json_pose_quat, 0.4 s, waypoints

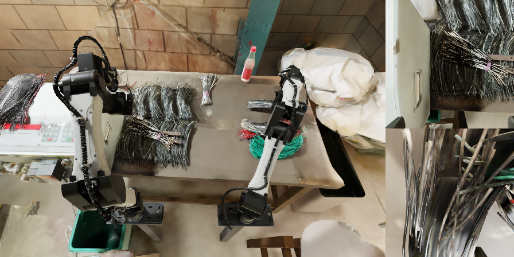R 511 -437 40, 20 -14 -97, -84 49 -24, 45. L 272 257 312, 45 1 -89, 0 -100 -1, 94. Camera -187 -4 877, 56 0 -83, 1 -100 1
{"right": {"position": [0.511, -0.437, 0.040], "rotation": [0.052, -0.493, 0.862, -0.111], "gripper": 0.045}, "left": {"position": [0.272, 0.257, 0.312], "rotation": [0.005, -0.972, -0.001, -0.233], "gripper": 0.094}}

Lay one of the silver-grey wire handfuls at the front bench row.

{"right": {"position": [0.517, -0.419, 0.098], "rotation": [0.086, -0.529, 0.833, -0.138], "gripper": 0.034}}
